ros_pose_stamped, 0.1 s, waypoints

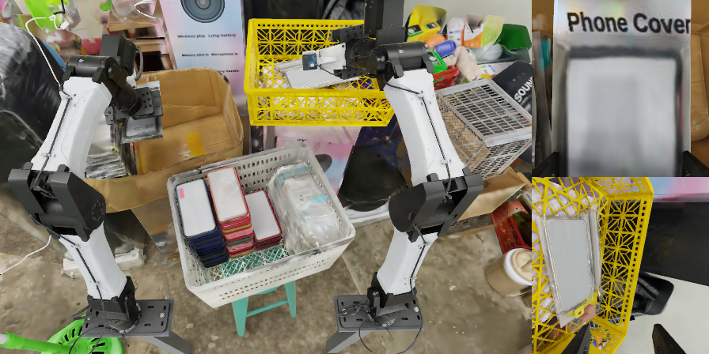R 497 -202 1089, 84 27 -46, 44 14 89, 50. L 440 286 945, 46 8 -88, 20 -98 1, 88. Camera -170 -26 1528, 57 -1 -82, -2 -100 0
right_pose: {position: {x: 0.4972, y: -0.2016, z: 1.0890}, orientation: {x: 0.504, y: 0.692, z: 0.419, w: 0.304}}
right_gripper: {position: 0.0496}
left_pose: {position: {x: 0.4404, y: 0.2857, z: 0.9446}, orientation: {x: -0.965, y: -0.097, z: -0.242, w: 0.017}}
left_gripper: {position: 0.0876}

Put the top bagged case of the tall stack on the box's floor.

right_pose: {position: {x: 0.4858, y: -0.1867, z: 1.1002}, orientation: {x: 0.485, y: 0.690, z: 0.440, w: 0.309}}
right_gripper: {position: 0.0505}
left_pose: {position: {x: 0.4578, y: 0.2560, z: 0.8963}, orientation: {x: -0.964, y: -0.139, z: -0.224, w: 0.026}}
left_gripper: {position: 0.0776}
